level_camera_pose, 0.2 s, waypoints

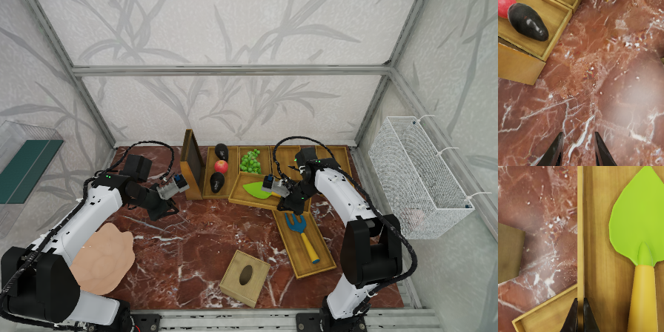R 103 743 443, -48 88 5, 26 9 96, 5. L -243 724 431, 43 86 25, 51 0 -86, 29. Camera 886, 0 77 64, 100 0 0
R526686361452588505526509596005 L439681358543586525551500414029

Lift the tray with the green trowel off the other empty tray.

R513684356443582499496498600000 L439681358543587525551500414028
